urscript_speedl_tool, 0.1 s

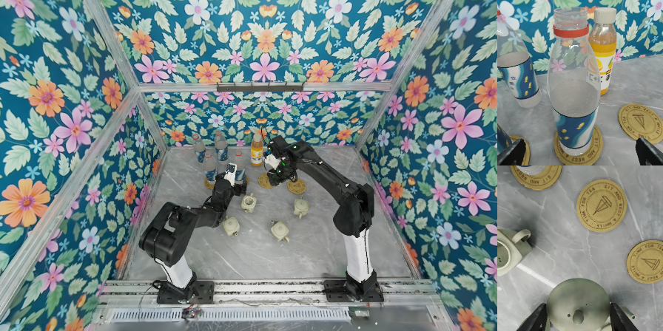R 116 724 501, -14 97 21, 83 0 56, 52. L -65 743 539, 25 26 93, 97 1 -26, 92. Camera 888, -1 78 63, 100 1 0

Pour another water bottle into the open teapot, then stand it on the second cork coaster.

speedl(in_tool([0.000, 0.000, 0.000, 0.00, 0.00, 0.00]), a=5) # right
rq_move(141) # right
speedl(in_tool([0.061, -0.130, -0.132, -0.34, 0.06, 0.05]), a=5) # left
rq_move(1) # left
